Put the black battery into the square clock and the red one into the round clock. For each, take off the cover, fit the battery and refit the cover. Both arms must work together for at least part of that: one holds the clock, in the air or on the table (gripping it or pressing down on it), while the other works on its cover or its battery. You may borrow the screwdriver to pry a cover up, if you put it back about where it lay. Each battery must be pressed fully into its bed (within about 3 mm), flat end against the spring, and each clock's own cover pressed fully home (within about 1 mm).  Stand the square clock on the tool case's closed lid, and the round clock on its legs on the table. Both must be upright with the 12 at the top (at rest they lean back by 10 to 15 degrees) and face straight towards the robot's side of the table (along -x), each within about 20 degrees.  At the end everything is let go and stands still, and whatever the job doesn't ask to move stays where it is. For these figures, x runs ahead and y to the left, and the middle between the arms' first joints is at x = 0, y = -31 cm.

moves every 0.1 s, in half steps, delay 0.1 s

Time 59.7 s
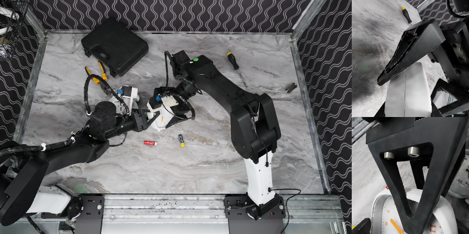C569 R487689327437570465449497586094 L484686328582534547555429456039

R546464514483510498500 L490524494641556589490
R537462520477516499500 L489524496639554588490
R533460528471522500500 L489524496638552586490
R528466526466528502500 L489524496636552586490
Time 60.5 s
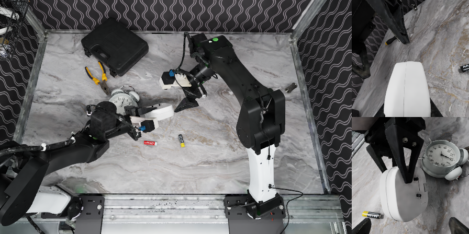C569 R496679337432566468465508593094 L485686327583534545513566426039

R503492495484508503500 L487524499636550584490
R503492495488506503500 L504542499598548564490
R505492497488506503500 L520560500561544544490
R503494497490504502500 L535580500529540528490
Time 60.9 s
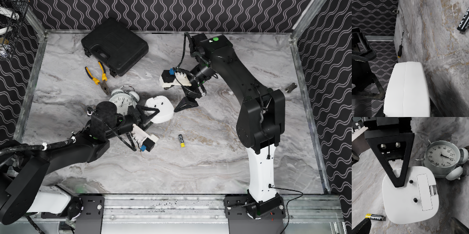C569 R496679336431565467467512594094 L485687327584535542473593477039

R504496499494504501500 L541584501515536519490
L528558498511524512490
R501526512 L520544496508518508490
R500548520 L511534493507514505490
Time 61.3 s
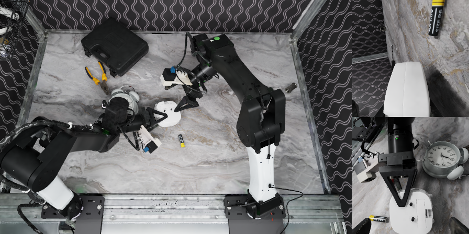C569 R496678336430563466468515594094 L491699327587540529462592489039

R500564529 L510536498503512505490
R500554527 L503534495501508506490
R499544521506498501500 L499532496501504506490
R497534515509496502500 L497530497501500506490
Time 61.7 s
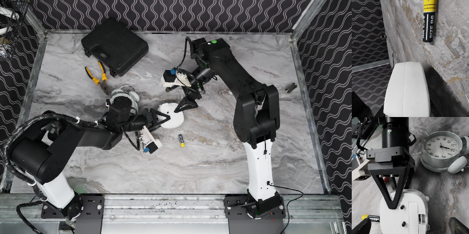C569 R497686339430562465470519593094 L493701327589539523461592494039

R497532513509496502500 L496532499499498506490
R498536511509496502500 L494530499499496506490
R500532508507498503500 L494526499499496506490
R499530506506498501500 L494524499499496506490
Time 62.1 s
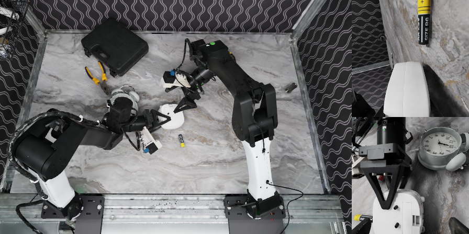C569 R496690340430562465469518594094 L494703327590539522461592495039

R499530506506498501500 L494524499497496507490
R499530504506498501500 L494524499497496507490
R500532502 L494524499498496509490
R500528502 L493522497498496509490
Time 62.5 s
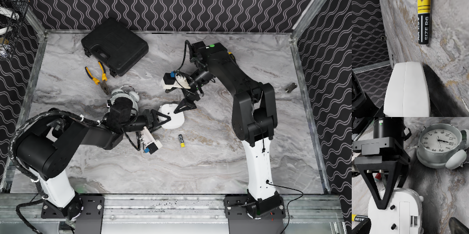C569 R496693340430562466469517594094 L494703327590538522462592495039

R501522504 L493520497497496507490
R501516504 L493520497497496507490
R500514502 L493518497497496507490
R502514502 L493514497497498505490
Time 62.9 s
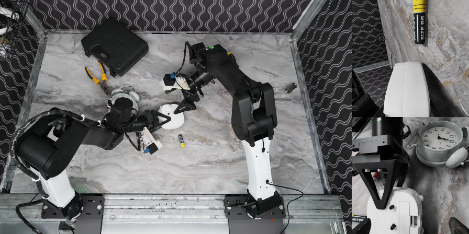C569 R496694341430562466469517594094 L494704327589539523461592496039

R500514502 L493512497497498505490
R502512502 L493512497495498503490
R502510500 L495512497495498503490
R502506500 L495512497495498503490
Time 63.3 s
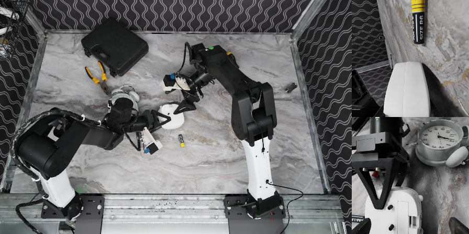C569 R496695341430562466469516594094 L494704327589539523460592496039

L493512497495498503490
L495510497495498503490
L495510495495498503490
L495510495
L495510495
L495508495
L495508495
L497508497
L497508497
L497508497
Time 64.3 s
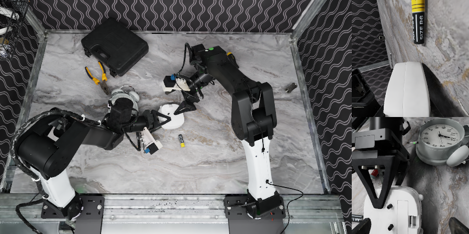C569 R496696341430563466469515594094 L494704327589539523460592496039

L497508497
L497508497
L497506497
L497506497
L497506497
L497506497
R500502502500502500460 L497506497
R502506502500504500460 L497506497
R502510502500504500460 L498506498
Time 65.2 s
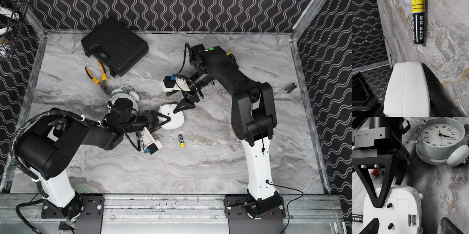C569 R496696341430563466469515594066 L494704327589540523460592496039

R500510502500504500460 L497506497
R497504505502504500464 L498506498
R495504505502504500483 L497506497
R497502503 L500506498
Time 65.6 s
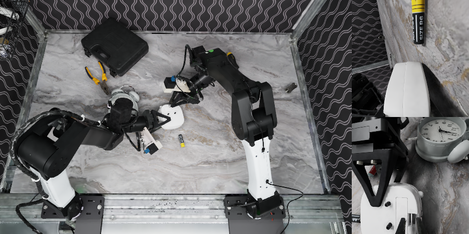C569 R497699341430563467470516594010 L494704327589540523460592496039

L499506496
R498496500 L500506498
R498496500 L498506498
R498496500 L498506498
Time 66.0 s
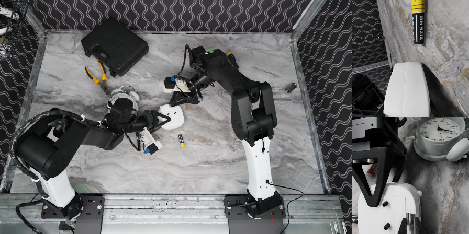C569 R497699341430563467471516594010 L493704327589540523460592496039

R498494500 L500506498
R498494500 L499506496
R498494500 L500504498
R500492502 L498506498
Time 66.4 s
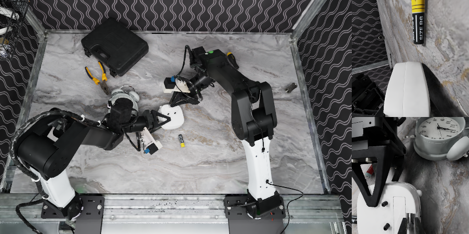C569 R497700341430563468471516594010 L493704327589540523460592496039

R500492502 L500504498
R500492502 L500504498
R498492500 L500504498
R498492500 L500504498
R500494500 L500504498
L498504498
L498504498
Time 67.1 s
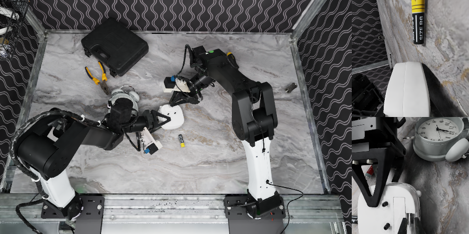C569 R497699341429563468471515595010 L493704327589540523460592496039

L500504498
R500498498 L500504498
R499492496498498502500 L500504498
R497496497 L500504498
R495500497 L500504498
R496500499 L500504498
L500504498
L500504498
L498504498
L498504498
L500504498
L500504498
L500504498
R497502497 L500504498
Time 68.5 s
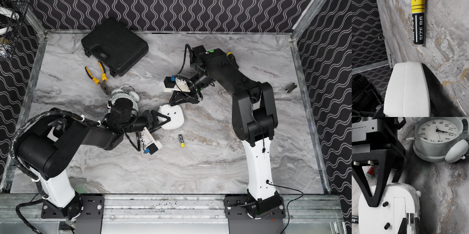C569 R496698341429563468471515595010 L493704327589540523460592496039

R497504497 L500504498
R497504497 L498504498
R497506497 L500504498
R500506498 L500504498
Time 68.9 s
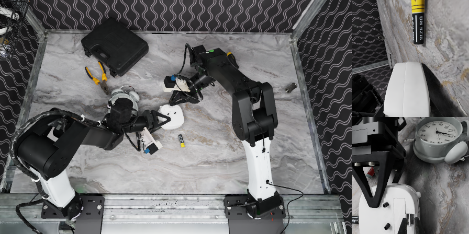C569 R496698341429563468471515595010 L493704327589540523460592496039

R500506498 L500504498
R497510497 L498504498
R497516497 L500504498
R495520497 L500504498
R493522495 L500504498
R493526495 L500504498
R493528495 L500504498
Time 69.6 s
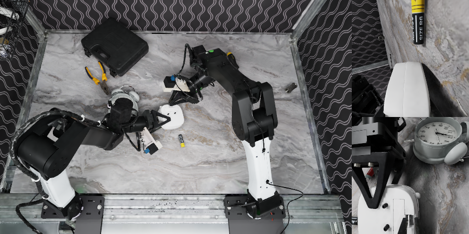C569 R496698341429562468471514595010 L493704327589540523460592496039

R495524497 L498504498
R497520497 L498504498
R497518497 L500504498
R497516497 L500504498
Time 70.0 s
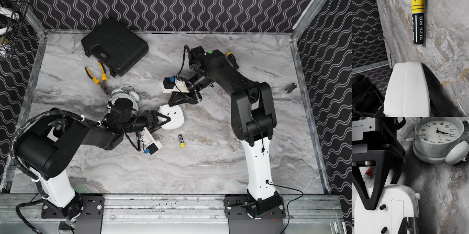C569 R495699341429562468470514594010 L493704327589540523460592496039

R497516497 L500504498
R497514497 L500504498
R499510496 L500504498
R500508498 L500504498
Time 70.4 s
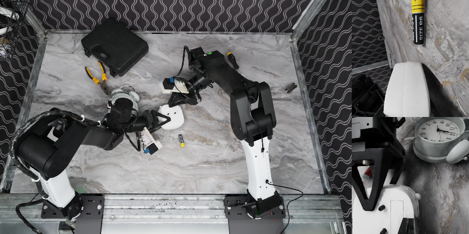C569 R495700341429562468471515594010 L493704327589540523460592495039

R500508498 L500504498
R502506498 L500504498
R502506498 L498504498
R502506498 L500504498
R502506498 L500504498
R502506498 L500504498
R502506498 L500504498
R502506498 L500504498
R502506498 L500504498
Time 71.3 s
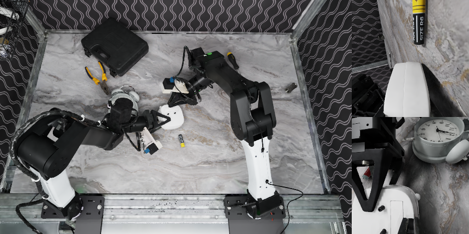C569 R495700341428562468471515595010 L493704327589540523460592494039

R502504498 L500504498
R502504498 L500504498
R502506498501498496495 L500504498
R502504498501498496495 L500504498
R500504500502498498495 L500504498
R502504500 L500504498
R502504500 L500504498
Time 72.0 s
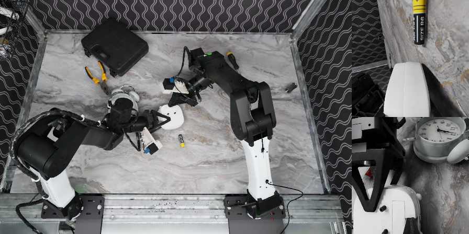C569 R495700341428562468471515594000 L493704327589540523461592493039

R502504500 L500504498
R502504500502500498507 L500504498
R502504498 L500504498
R502504498 L500504498
L500504498
L500504498
R502504498 L500504498
R502504498 L500504498
L500504498
hold
L500504498
L500504498
L500504498
hold
L500504498
hold
R503498495 L500504498
R506494492 L500504498
R511486493
R513480493 L500504498
R519468494 L500504498
R523456493 L500504498
R523456493 L500504498
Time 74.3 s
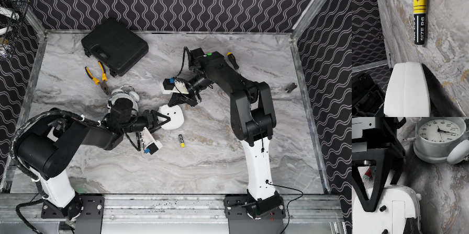C569 R495700341428562468470515594000 L493704327589540523461592493039

R523456493 L500504498
R521458495 L500504500
R521458495 L498504500
R521458495 L498504500
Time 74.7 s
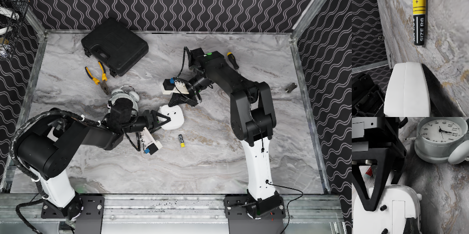C569 R495700340429562467469514594000 L494704327589540522460592494039

R521458495 L498504500
R520460496 L498504500
R514462497 L498504502
R508468500 L499504504
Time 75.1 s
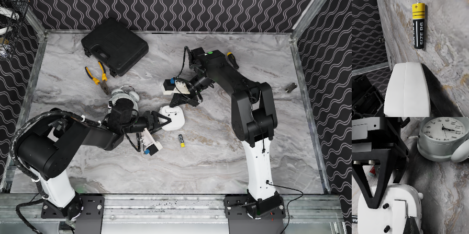C569 R497699339431564466470516594000 L494704326589540521460592495039

R499480504501502506500 L497504505
R490488512506500509500 L497504505
R487492515508500508500 L497504505
R487492515508500508500 L497504505
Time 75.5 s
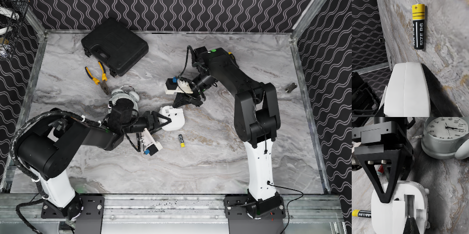C569 R499696338432565465470519594000 L494704326589540521460592495039

R488494511506500509500 L497504505
R490496508504500507500 L497504505
R491496506503500505500 L497504505
R495498503 L497502505
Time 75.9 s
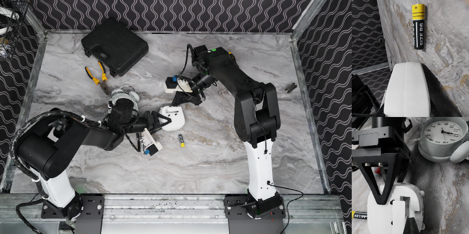C569 R498695339430564467470516594001 L494704326589540521460592495039

L497502505
L499502504
L499504504
L499502504
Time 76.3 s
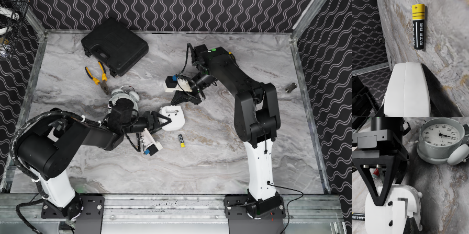C569 R498695340429563468470515594000 L494704326589540521460592495039

R508498492503502495500 L497502505
R515494486506502492500 L497502505
R524494478512504489500 L499502504
R528498479515504484500 L499502504
R533510480516506482500 L497502505
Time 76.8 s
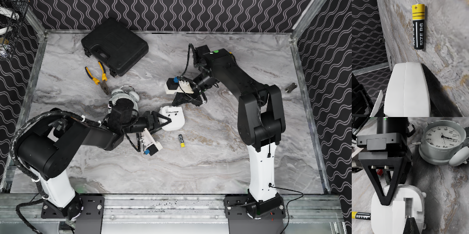C569 R499693337429564470470511595000 L494704326589540521460592495039

R535518482518506480500 L499502504
R540528479518506480500 L499502504
R540528479520506479500 L497502505
R544530478522506479500 L499502504
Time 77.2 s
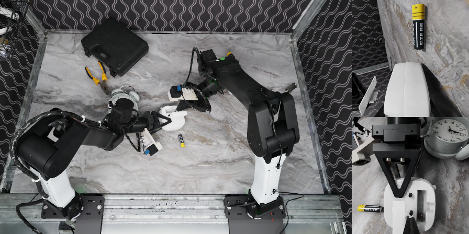C569 R503693332433570476472505596000 L494704326589540521460592495039

R546532477521508477500 L499502504
R549536479523508476500 L499504504
R549540481523508476500 L499502504
R549546483523508476500 L499502504
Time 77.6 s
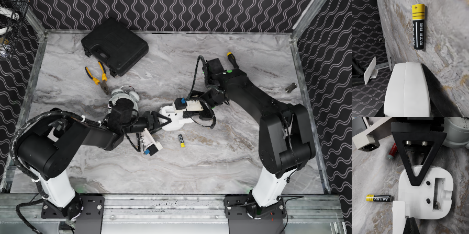C569 R509695326438577485473498596000 L494704326589540521460592495039

R549548483523508476500 L499502504
R546552488526510478500 L499502504
R541552493524510478500 L499502504
R533546501522508481500 L499502504
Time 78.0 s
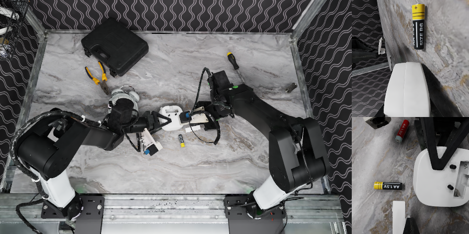C569 R515701320444583494475490596000 L494704326589540521460592495039

R525542509519508483500 L499502504
R521538510515508486500 L499502504
R518536506511506487500 L499502504
R515532505510506488500 L499502504
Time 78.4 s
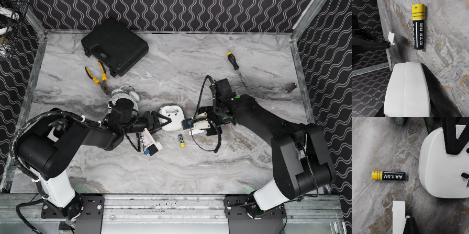C569 R519705320448585501476484596000 L494704326589540521460592495039

R513526503508506490500 L497502505
R511526502506504490500 L499502504
R508528500504504491500 L499502504
R508528500502504491500 L499502504
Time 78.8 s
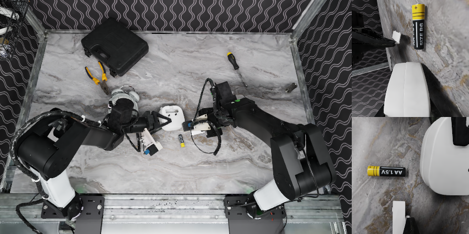C569 R520708320449586504477481595000 L494704326589540521460592495039

R507526496500504492500 L497502505
R507524494500504492500 L497504505
R509524494498502492500 L499502504
R508524492498502492500 L499502504
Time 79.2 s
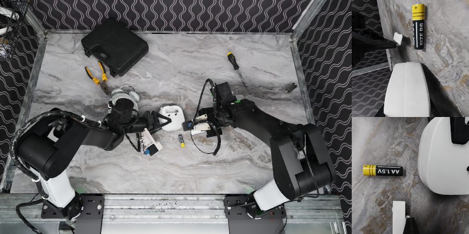C569 R519708321449586506477480595000 L494704326589540521460592495039

R509522494498502492500 L497502505
R507520494498502492500 L499502504
R505516495499502494500 L499502504
R503512497 L499502504
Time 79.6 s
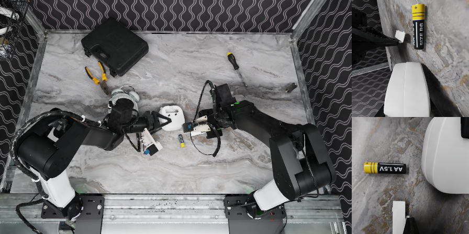C569 R520710320451587506477480595000 L494704326589540521460592495039

R502508498 L497504505
R500504500 L497502505
L497502505
L499502504
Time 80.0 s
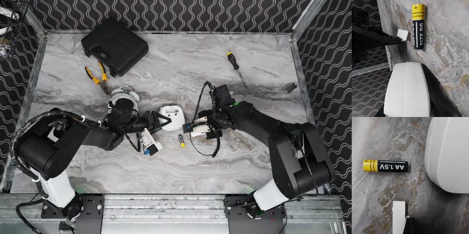C569 R521711320453588506477481596000 L494704326589540521460592495039

L499504504
L497504505
R500498500498500500514 L497502505
R498498500498500500510 L499502504
L499502504
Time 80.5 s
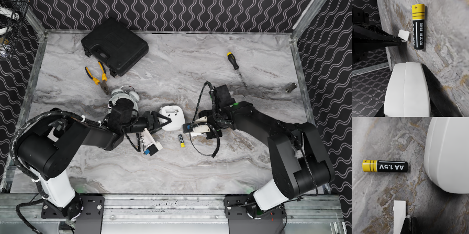C569 R521711320453588506477481596008 L494704326589540521460592495039

L497504505
R498496500 L499502504
R498496502 L499502504
R499486496 L499502504
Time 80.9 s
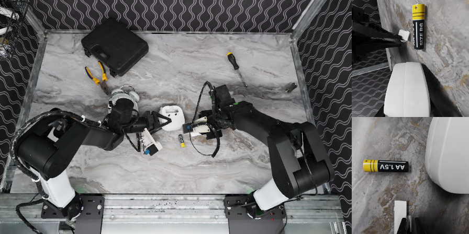C569 R521711320453588506478482596011 L494704326589540521460592495039

R500476492 L499502504
R503466487 L497502505
R503456485 L499502504
R500460492505500503500 L499502504
